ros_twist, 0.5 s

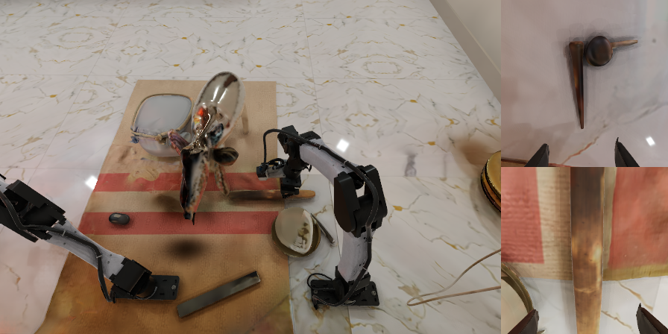R 336 -129 88, -2 19 -98, 100 4 -1, 79. L 206 726 68, -2 4 -100, 98 19 -1, 51. Camera -145 -31 928, 55 2 -83, 3 -100 -1

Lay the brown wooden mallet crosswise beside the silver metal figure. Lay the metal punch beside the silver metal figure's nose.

right_twist: {linear: {x: 0.003, y: 0.058, z: -0.104}, angular: {x: 0.00, y: -0.01, z: 0.01}}
right_gripper: {position: 0.078}
left_twist: {linear: {x: -0.027, y: 0.052, z: -0.084}, angular: {x: -0.01, y: 0.00, z: 0.09}}
left_gripper: {position: 0.036}
